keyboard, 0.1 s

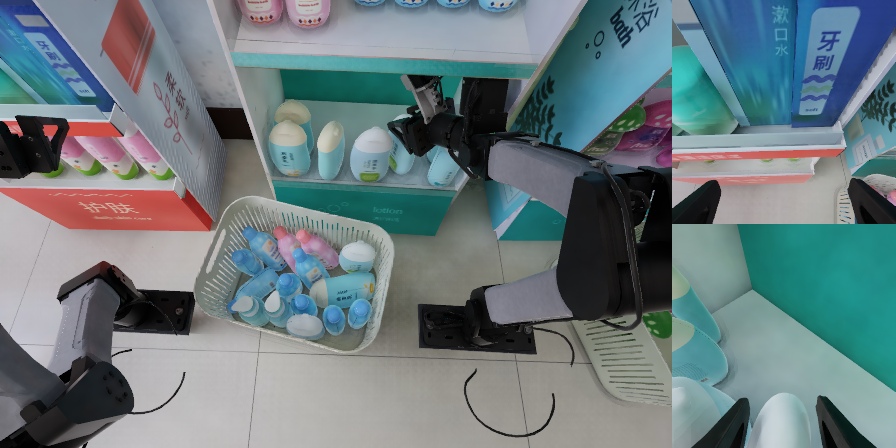R 131 576 469, -55 52 65, 76 0 65, 51. L -411 390 308, 3 53 85, 100 1 -5, 92. Camera 905, 0 92 39, 100 0 0

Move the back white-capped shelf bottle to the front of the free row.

R> x1
